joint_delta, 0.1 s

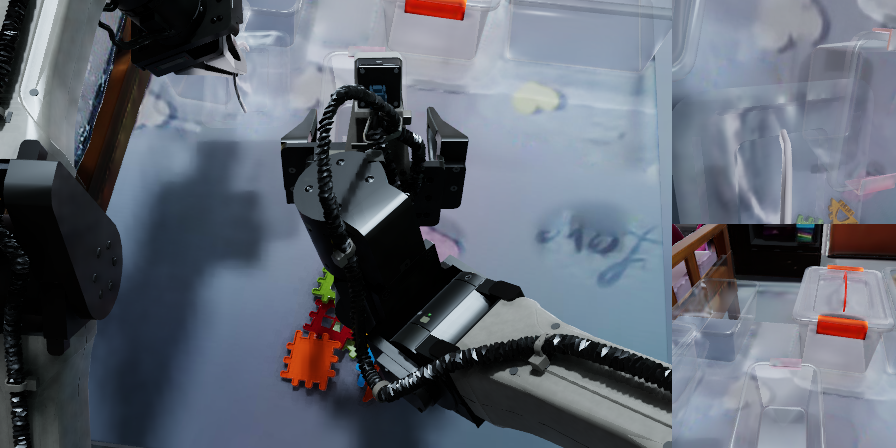R joints 46 93 52 21 43 15, 391 7 205, 97 2 -25, 2 -100 -2, 93. L joints -3 138 144 -85 21 -11, 492 140 159, 15 -38 -91, 6 -92 39, 5. Camera 22 6 726, 46 5 -88, 3 -100 -4

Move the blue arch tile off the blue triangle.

R514422585106392539501 L570421391541525600495
